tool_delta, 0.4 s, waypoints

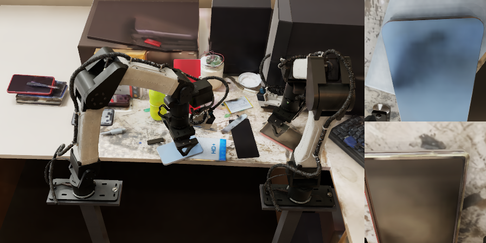R 335 975 906, 0 100 2, 64 -2 77, 93. L -11 969 829, -1 100 1, 38 2 -93, 93. Camera 1019, 0 73 69, 100 0 0

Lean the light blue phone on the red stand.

R496495444501499500501 L502501528499503500501
